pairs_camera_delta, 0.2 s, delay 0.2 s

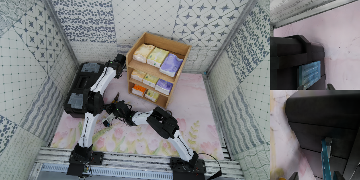R -202 131 997, -84 -15 53, -32 -66 -68, 46. L -182 -128 1062, -41 -2 91, 84 40 38, 30. Camera 959, 0 -57 -82

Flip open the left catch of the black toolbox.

R: position x=+11 y=+18 z=+21 rotation rx=-2.7 ry=+3.6 rz=-1.0 grip=-1 | L: position x=-9 y=-5 z=+1 rotation rx=+1.3 ry=-1.6 rz=-0.5
